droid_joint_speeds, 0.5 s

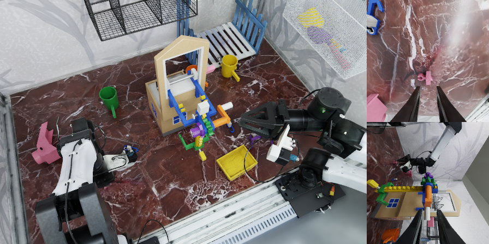R joints 29 24 23 1 -38 -90, 150 -100 286, 39 92 1, -2 -1 100, 27. L joints -3 87 53 -57 -1 84, 245 294 54, 1 2 -100, -100 -5 -1, 31. Camera -105 181 857, 47 -21 -86, -40 -92 0

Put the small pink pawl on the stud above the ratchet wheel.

[0.00, 0.00, 0.00, 0.00, 0.00, 0.00, 0.70, 0.00, 0.05, -0.10, 0.11, 0.00, -0.02, 0.67]
